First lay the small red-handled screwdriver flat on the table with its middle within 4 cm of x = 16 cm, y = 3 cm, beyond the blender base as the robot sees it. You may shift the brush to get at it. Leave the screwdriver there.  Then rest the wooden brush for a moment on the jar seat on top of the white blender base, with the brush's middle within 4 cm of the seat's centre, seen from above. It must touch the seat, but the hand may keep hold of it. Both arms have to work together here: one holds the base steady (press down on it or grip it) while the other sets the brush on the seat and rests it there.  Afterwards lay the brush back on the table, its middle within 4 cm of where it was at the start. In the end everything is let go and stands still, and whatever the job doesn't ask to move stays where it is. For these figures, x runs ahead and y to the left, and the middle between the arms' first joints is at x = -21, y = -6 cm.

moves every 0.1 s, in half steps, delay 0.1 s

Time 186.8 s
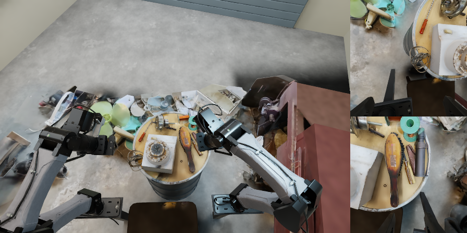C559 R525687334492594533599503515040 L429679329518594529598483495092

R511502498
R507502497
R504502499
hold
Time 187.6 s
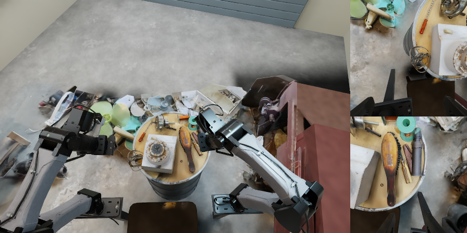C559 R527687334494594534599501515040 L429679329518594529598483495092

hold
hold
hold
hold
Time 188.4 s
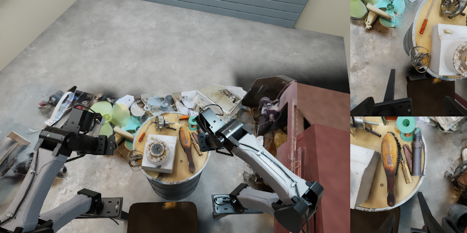C559 R527687334494594534599501515040 L429679329518594529598483495092

done
